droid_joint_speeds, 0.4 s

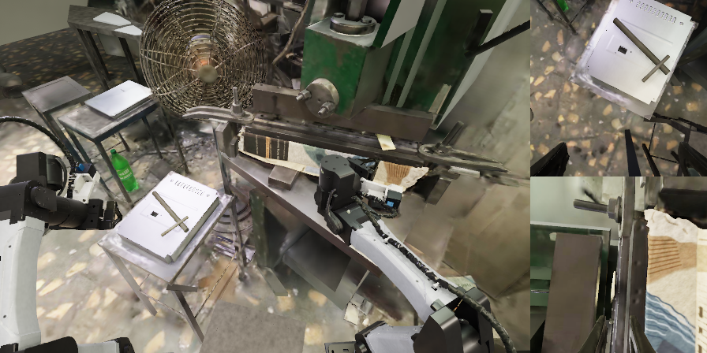R joints 23 75 64 3 76 92, 356 -338 371, 60 -80 -3, -10 -3 -99, 21. L joints 12 77 99 -84 7 12, 276 348 309, 48 -2 -88, -4 -100 0, 93. Camera -122 -41 863, 68 -3 -73, -5 -100 -1

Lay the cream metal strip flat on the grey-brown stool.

[-0.11, 0.04, 0.08, -0.04, -0.02, 0.09, 0.78, 0.00, 0.00, 0.00, 0.00, 0.00, 0.00, 0.00]
